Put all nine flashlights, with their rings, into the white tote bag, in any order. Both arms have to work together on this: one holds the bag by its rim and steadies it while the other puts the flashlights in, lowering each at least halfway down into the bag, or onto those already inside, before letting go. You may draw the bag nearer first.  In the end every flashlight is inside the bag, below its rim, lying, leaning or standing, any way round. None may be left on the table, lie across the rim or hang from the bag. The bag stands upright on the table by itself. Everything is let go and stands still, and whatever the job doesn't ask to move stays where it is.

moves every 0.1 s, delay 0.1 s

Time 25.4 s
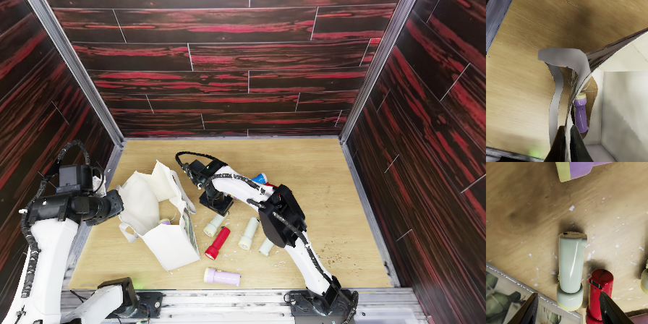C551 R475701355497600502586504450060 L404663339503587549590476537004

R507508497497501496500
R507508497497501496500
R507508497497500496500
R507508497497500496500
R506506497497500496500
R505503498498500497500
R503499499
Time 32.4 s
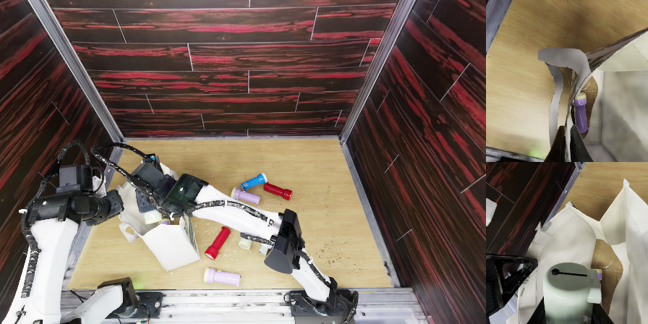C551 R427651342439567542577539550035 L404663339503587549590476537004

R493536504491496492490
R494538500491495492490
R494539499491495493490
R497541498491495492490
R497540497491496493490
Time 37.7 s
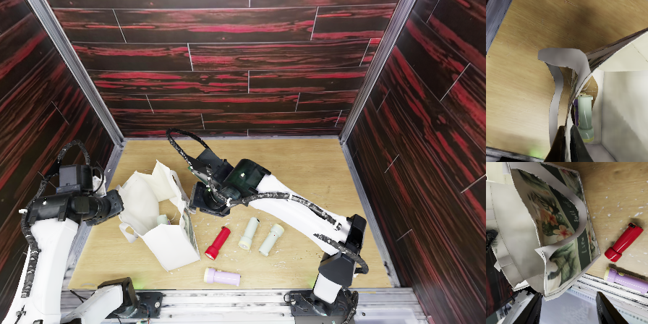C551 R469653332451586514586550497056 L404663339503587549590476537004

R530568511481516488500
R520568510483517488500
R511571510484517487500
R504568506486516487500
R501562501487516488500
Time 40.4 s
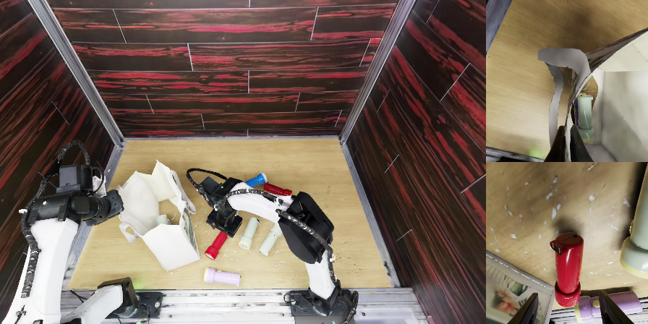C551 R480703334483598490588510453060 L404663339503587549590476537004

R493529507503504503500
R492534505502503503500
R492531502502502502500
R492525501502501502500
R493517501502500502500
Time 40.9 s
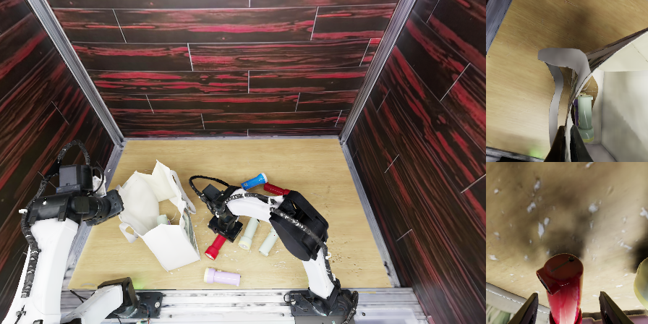C551 R480715334484598490586509450060 L404663339503587549590476537004

R495511500501499501500
R496507500
R497504500
R496502500
R496501501
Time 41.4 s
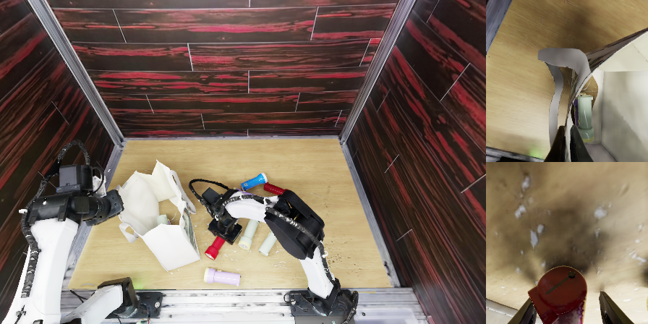C551 R480718334484598489586509450060 L404663339503587549590476537004

R497501500
R497501500
hold
hold
hold
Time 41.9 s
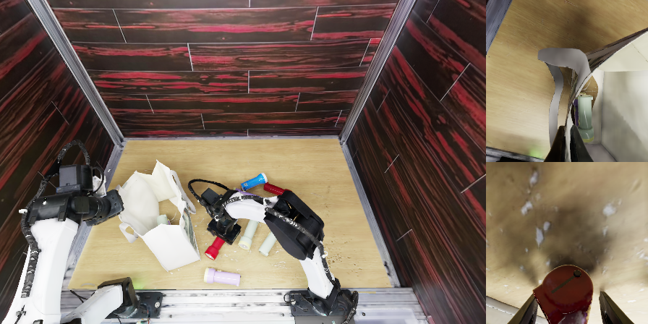C551 R479718334483598490586510450060 L404663339503587549590476537004

hold
hold
R501500500500500500460
R501500500500500500460
R501500500500500500460
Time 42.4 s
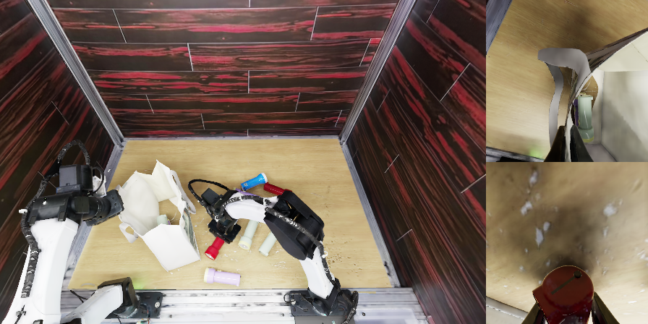C551 R479718334483598490586510450042 L404663339503587549590476537004

R501500500500500500465
R501500500500500500465
R501500500500500500465
R506489498500500497490
R512479496500499495490
R513456499504496495490
R511434503509493497490
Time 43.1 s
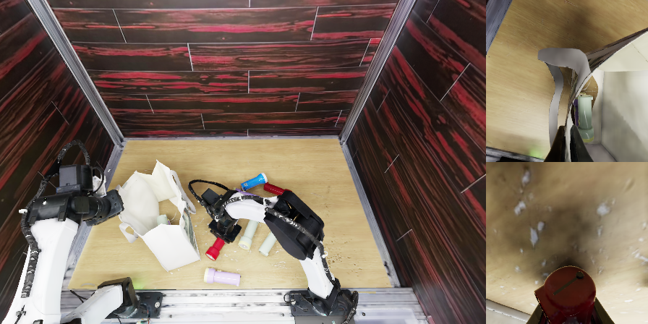C551 R481718333486598489586507450036 L404663339503587549590476537004

R500408510519488503490
R493393514526484508490
R492390512530482509490
R494394511531481509490
R496398510531481508490
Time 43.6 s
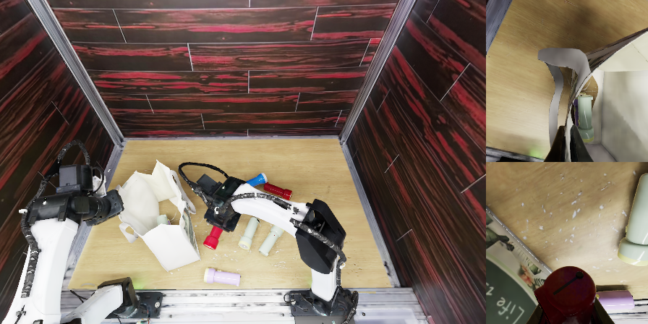C551 R479691335481598507591520464036 L404663339503587549590476537004

R497398511532481509490
R494395512533483510490
R492392513534485511490
R478393514536487510490
R467397516538489510490
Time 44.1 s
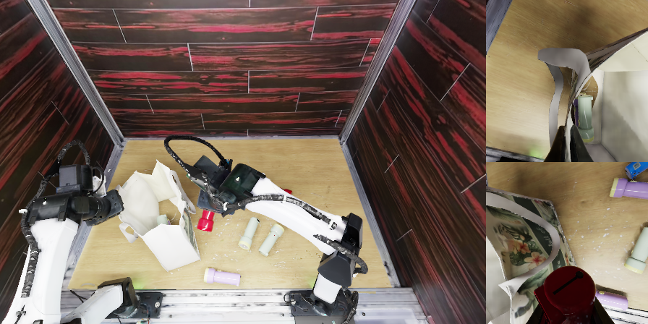C551 R473652339464586537592539498036 L404663339503587549590476537004

R445414516539491508490
R429436517539493505490
R416460515537494503490
R412469513536494505490
R424486512528492505490
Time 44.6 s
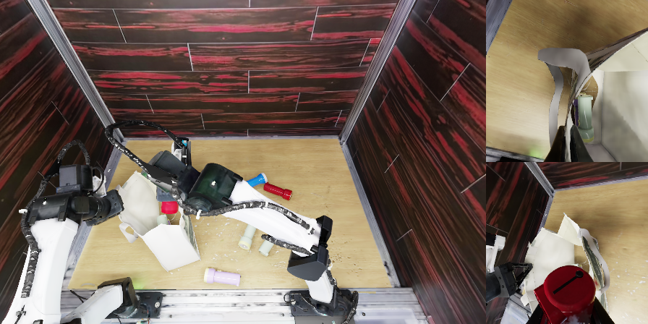C551 R447631340451563560587539530036 L404663339503587549590476537004

R436496512521490505490
R459514514508490501490
R473528514498490497490
R482535514491491496490
R487538513489492496490
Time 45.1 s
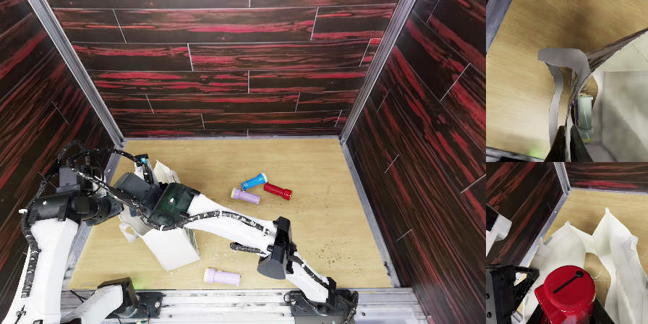C551 R427644341448560561585527546036 L404663339503587549590476537004

R492540508488492495490
R493541503488492495490
R494543499488492495490
R496548498487493493490
R498550497487494492490
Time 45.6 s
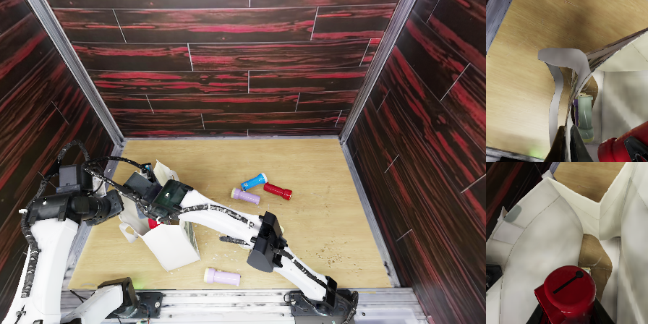C551 R425665344452575546585525547036 L404663339503587549590476537004

R498548497488495492490
R499541497490496494490
R499533498491496495490
R498522500494497498490
R499526500494497496490
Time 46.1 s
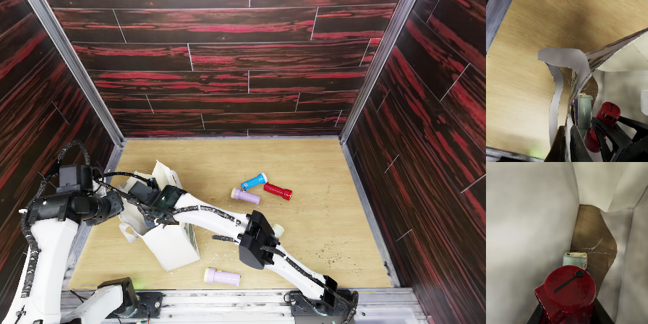C551 R426686342462587530585521548036 L404663339503587549590476537004

R500528500495498495490
R500530500496498494490
R503529501497498494490
R506528502498499493490
R507528502498499493490
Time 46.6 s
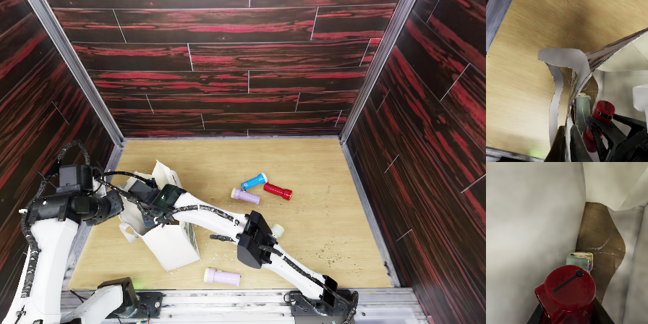C551 R424687341460587527584524548036 L404663339503587549590476537004

R507528502498499492490
R508527502498499492490
R508527502498499492490
R509525502498499492490
R509525502499500492490
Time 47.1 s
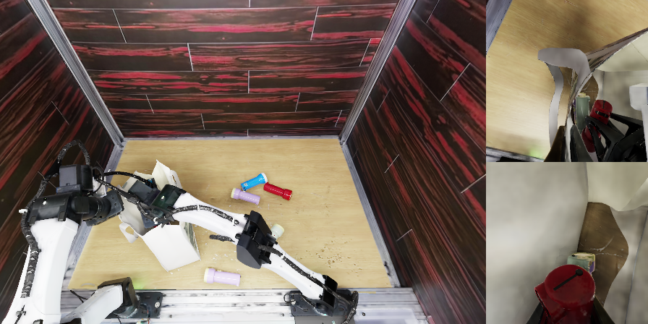C551 R423687341459587526584525548036 L404663339503587549590476537004

R509524502499500492490
R508524503499500493490
R509524503499500492490
R509523502499500493490
R509522502499500492490
R510522502499499492490
R511521501498500492490
R511520501498500492490
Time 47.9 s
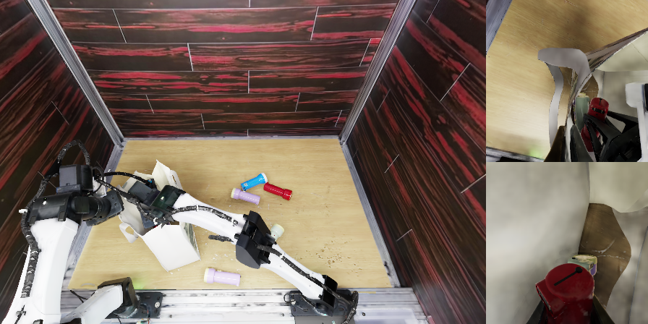C551 R422688342458587526584525548036 L404663339503587549590476537004

R512520501498500492490
R512520501498499492490
R512520500498499492490
R512520500498499492490
R512519500499499492490
R511519500499499492490
R511518499499499492490
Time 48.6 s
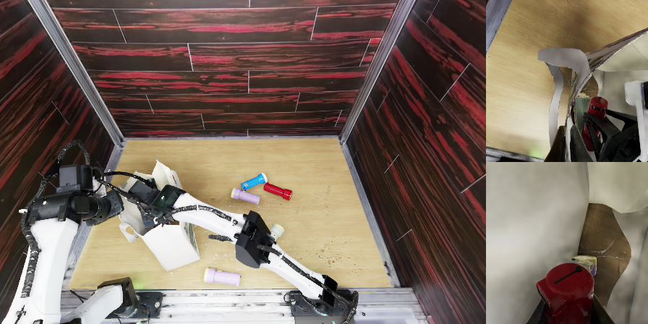C551 R422689342458587526584526548036 L404663339504587549590476537004

R511518499499499492490
R511517499499499492490
R511517499499499492490
R511517498499499492490
R511517498499499492490
R511517498499499492490
R511517498499499492490
R511517498499499492490
R511516498499499492490
R511516498499499492490
R511516498499499492490
R511516498499499492490
R511516497499499492490
R511516497499499492490
R504507499500500497490
R497498501500500502490
R499499500500500501514
R501500500500500500512
R502490503503501501511
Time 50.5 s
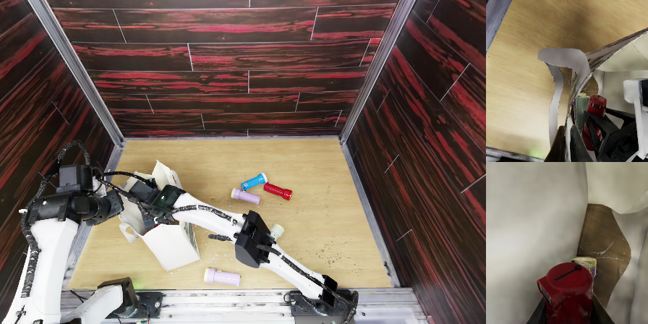C551 R422690343459587526584525548036 L404663339504587549590476537004

R496467509509503507500
R494437514515504513500
R494419515518505516500
R495396515521506520500
R493377515524507524500
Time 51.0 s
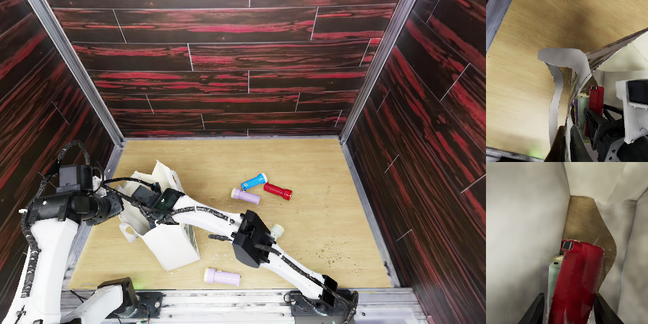C551 R427695345468589531587515546047 L404663339504587549590476537004

R494363511526509528500
R495357507527510531500
R508358501528514533500
R521361495528517535500
R539374486523521534500
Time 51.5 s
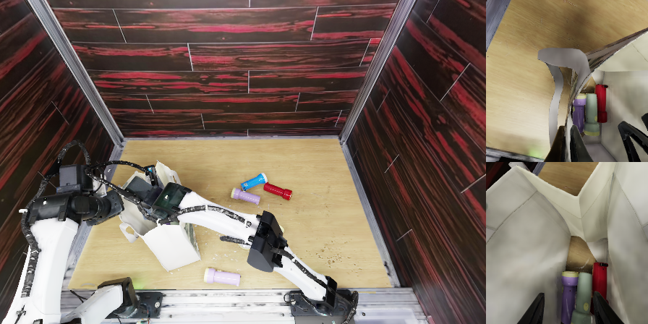C551 R429667347461574554589515543047 L404663339504587549590475536004

R548379482520523536500
R561402479509525535500
R572424476500525533500
R575457477488524529500
R576484477478522524500
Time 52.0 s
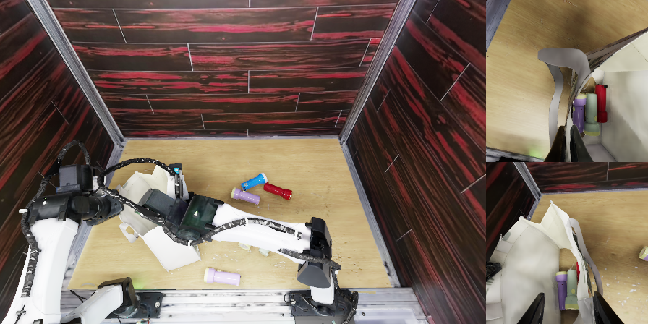C551 R448647339463560571593525528047 L404663339504587549590476536004

R567508482471519519500
R558524485467515515500
R549534492467512512513
R542538493467510510513
R535539496470508509507
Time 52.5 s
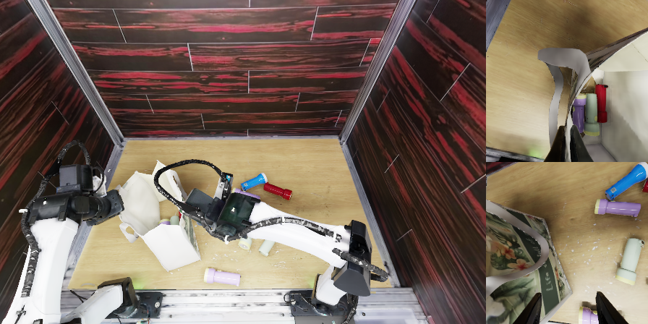C551 R480664335479582553595530491056 L404663339504587549590476536004

R530539499473507507500
R527540503478507504500
R524540508482506502500
R519538512487505498500
R515536515491504497500
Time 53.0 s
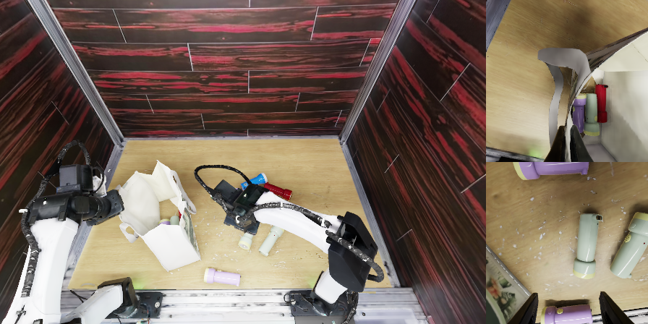C551 R498687336494597523594513469060 L404663339504587549590476536004

R507525516497503498500
R504517516501502499500
R497506514504502501500
R494499514505502503500
R491492514507502505500
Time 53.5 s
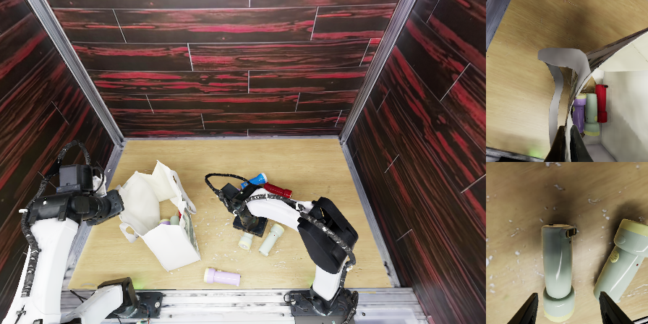C551 R507706337510599507593493464060 L404663339504587549590476536004

R490487514507502506500
R490485513508501507500
R489485513508501507500
R489485513508501507500
R489485513508501507500
R491485512507501506500
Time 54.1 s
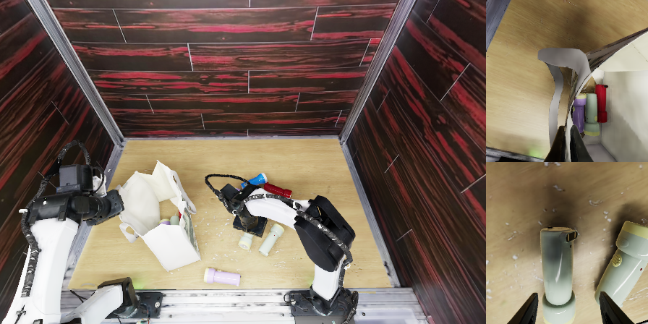C551 R507707338511599507593492464060 L404663339504587549590476536004

R492485509506501506500
R494486507505501505500
R495490505503501503500
R497495503
R498499501
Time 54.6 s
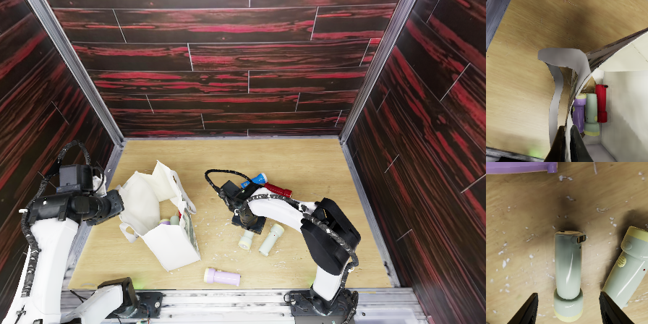C551 R505704341506599513593500463060 L404663339504587549590476536004

hold
R501502499
R501502499
R501502499
R501503498
R502503498
R502503498
R501503498
R501503499
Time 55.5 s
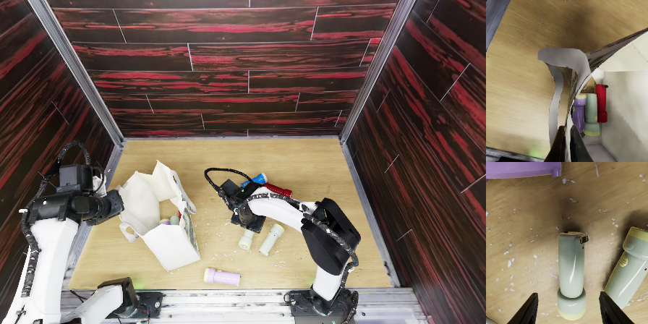C551 R505703341505599513593500462060 L404663339504587549590476536004

R501502499
hold
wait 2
R498509504502499502500
R497519508504498504500
R498530509503498503500
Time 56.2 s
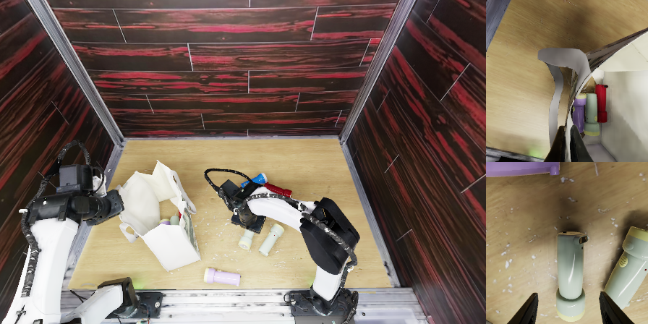C551 R505704341505599513593500462060 L404663339504587549590476536004

R501537507502498502500
R501534506501498501500
R501530504501498501500
R501521502500498501500
R502516500500498500500
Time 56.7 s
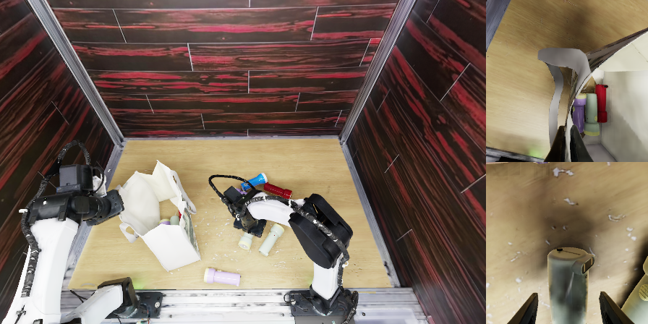C551 R506715342506599513592499462060 L404663339504587549590476536004

R502510499
R501507499
R501505499
R501505499
R501505498
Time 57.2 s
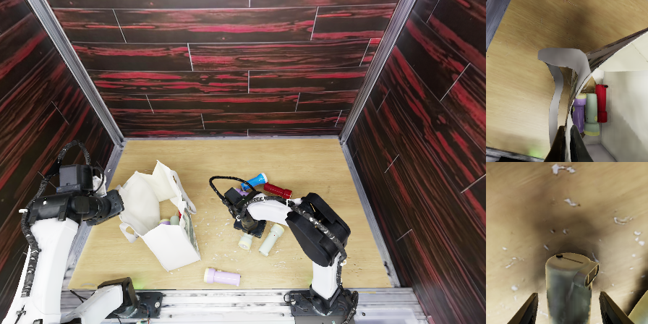C551 R506718343506599513592500462060 L404663339504587549590476536004

R501505499
R502505498
R501503499
hold
hold
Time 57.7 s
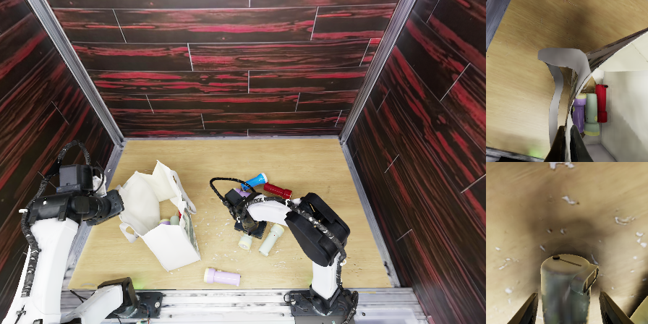C551 R507719342506599513593499463060 L404663339504587549590476536004

hold
hold
hold
R500500500500500500460
R500500500499500500460
R500500500499500500460
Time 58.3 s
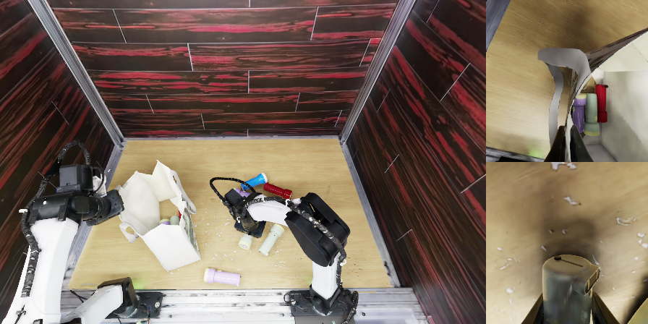C551 R507719342506599513593499464042 L404663339504587549590476536004

R500500499500500500465
R500500499500500500465
R500500499500500500465
R503489494498500499490
R506479489495499498490
R500457486495497501490
R491436487497494506490
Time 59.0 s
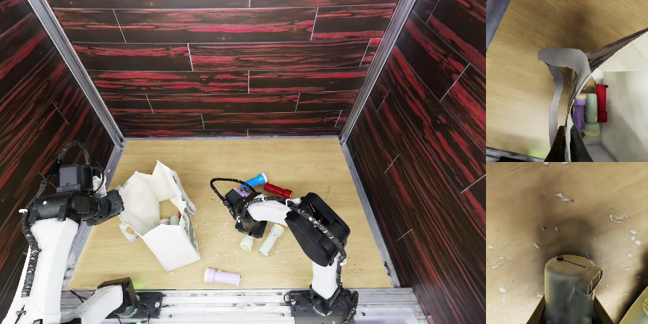C551 R508719341507599511593497464036 L404663339504587549590476536004

R474415492501490516490
R464407493503487522490
R457407492504484526490
R454411490505482527490
R452413492507481527490
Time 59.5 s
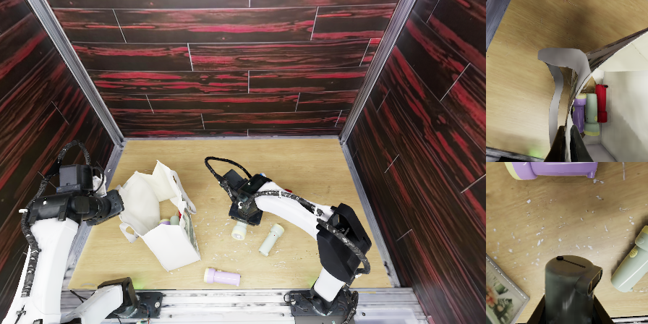C551 R498689342486598514595517475036 L404663339504587549590476536004

R450412494509481528490
R448410497513482527490
R447409500516483526490
R443412502522485522490
R439418505525487518490
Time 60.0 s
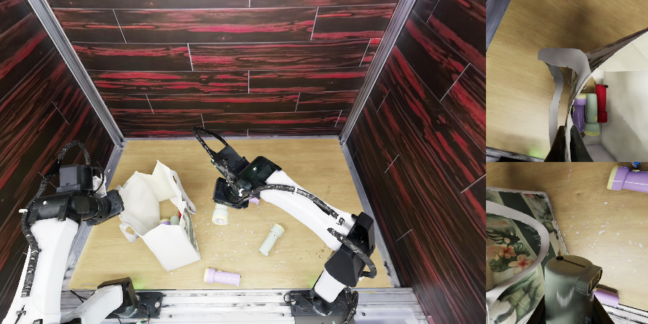C551 R481662343459589520590543495036 L404663339504587549590476536004

R430431507529491513490
R424438512533494510490
R417446511536496510490
R413449511538498511490
R417469507534497510490
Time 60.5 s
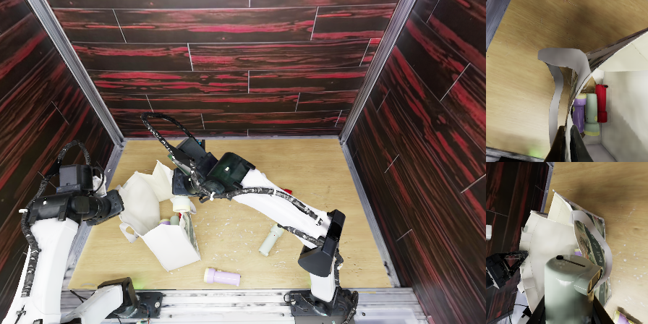C551 R450638343442571540581551527036 L404663339504587549590476536004

R422484503530495508490
R446512504516494499490
R465529507505493492490
R479533507499493492490
R488537504495493492490
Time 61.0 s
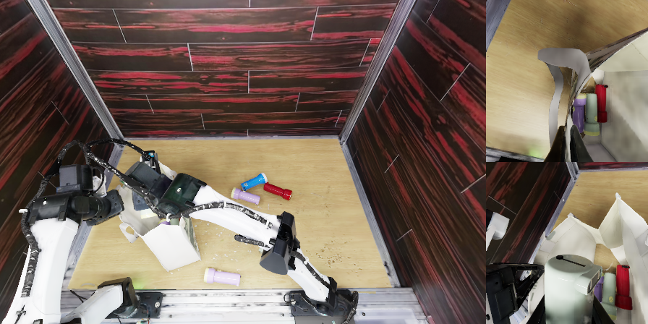C551 R426649343442566547580538545036 L404663339504587549590476536004

R493539500493493493490
R491540497492493494490
R492543495491493494490
R493547493490493493490
R495548493491494493490
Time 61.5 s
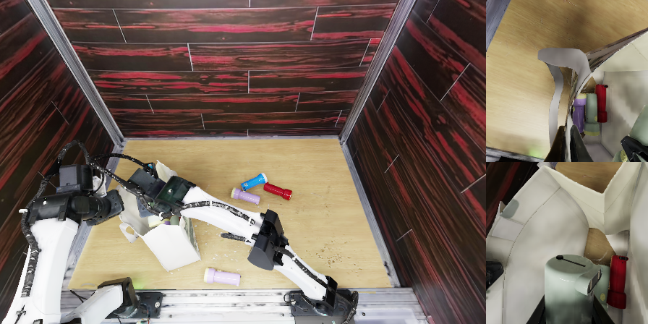C551 R425668343450579537583530547036 L404663339504587549590476536004

R496544493492494493490
R497536494493495495490
R495528495494496497490
R496522496495497498490
R496519496496497498490
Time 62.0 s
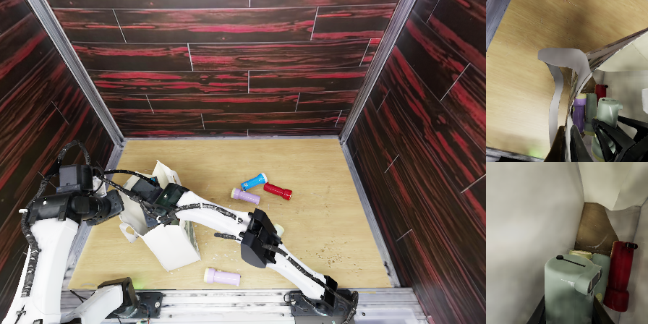C551 R426686341460588526584525548036 L404663339504587549590476536004

R496517496496497499490
R495516496497497499490
R495511497497498500490
R495510498
R495504499
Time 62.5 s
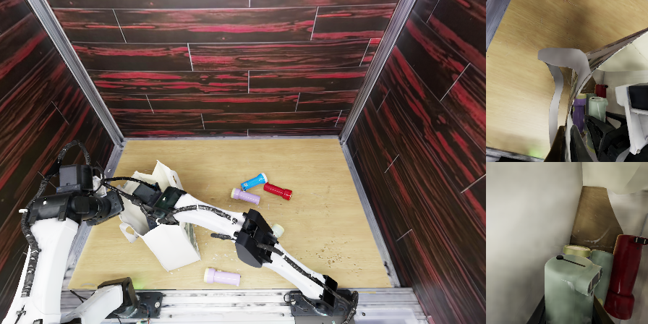C551 R427695340465591521585522549036 L404663339504587549590476536004

R494498500
R493496500500499503490
R493496500500499503490
R493496500500499503490
R493494500500499504490
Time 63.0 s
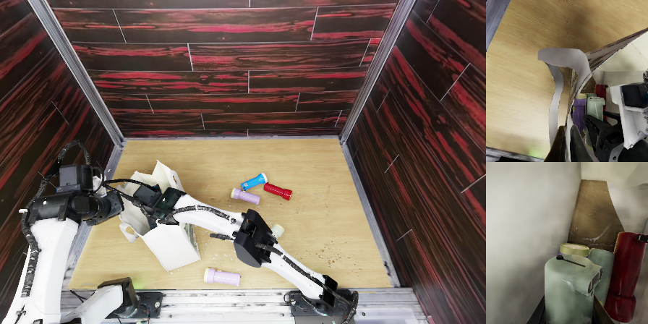C551 R427697340466592520585521549036 L404663339504587549590476536004

R493492500500499504490
R493492501501499504490
R494492501501500504490
R495494502
R497496501
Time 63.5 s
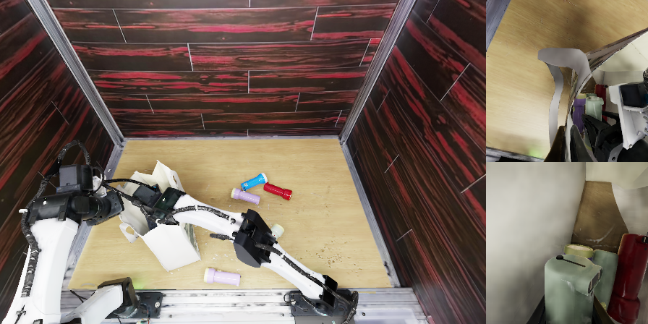C551 R426696340464591520584523549036 L404663339504587549590476536004

R499496500
R499497500
R500497500
R501498500
R501498500
